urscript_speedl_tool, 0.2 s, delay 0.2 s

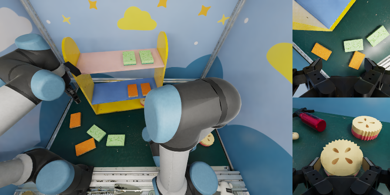R 236 752 315, 76 59 28, 34 0 -94, 85. L -368 472 381, 0 100 2, 77 1 -64, 85. Camera 800, 1 78 63, 100 -2 0

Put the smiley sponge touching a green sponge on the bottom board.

speedl(in_tool([-0.023, 0.001, 0.019, 0.00, 0.00, 0.00]), a=5) # right
rq_move(0) # right
speedl(in_tool([0.000, 0.000, 0.000, 0.00, 0.00, 0.00]), a=5) # left
rq_move(0) # left
